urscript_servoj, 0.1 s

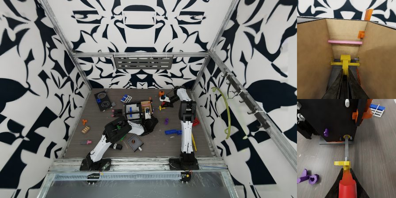R joints -2 146 128 -83 -47 -103, 459 -192 73, -11 73 -68, 99 13 -2, 15. L joints -58 133 72 28 -61 -29, 392 -44 56, 96 13 -25, 13 -99 0, 14. Camera -129 -46 891, 63 -2 -77, -1 -100 1
servoj([-0.0263, 2.5413, 2.2323, -1.4433, -0.8229, -1.7989]) # right
rq_move(214) # right
servoj([-1.0051, 2.3203, 1.2603, 0.4914, -1.0725, -0.5085]) # left
rq_move(217) # left

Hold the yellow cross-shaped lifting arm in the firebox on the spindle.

servoj([-0.0119, 2.5351, 2.2582, -1.4841, -0.8281, -1.8137]) # right
rq_move(255) # right
rq_move(255) # left
